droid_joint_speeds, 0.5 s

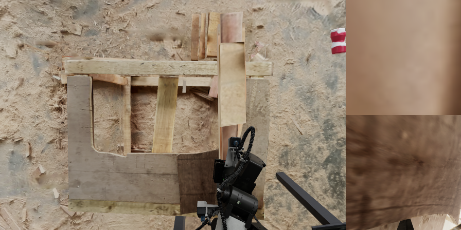R joints 65 118 80 -20 25 -41, 271 104 748, 58 24 -78, 79 8 61, 0. L joints -36 119 103 -66 -3 -21, 356 68 799, 14 -3 -99, -24 -97 0, 57. Camera 597 145 1645, -6 9 -99, -17 -98 -8

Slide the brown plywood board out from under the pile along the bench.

[0.00, 0.33, 0.53, -0.20, -0.04, 0.00, 1.00, 0.00, 0.00, 0.00, 0.00, 0.00, 0.00, 0.84]
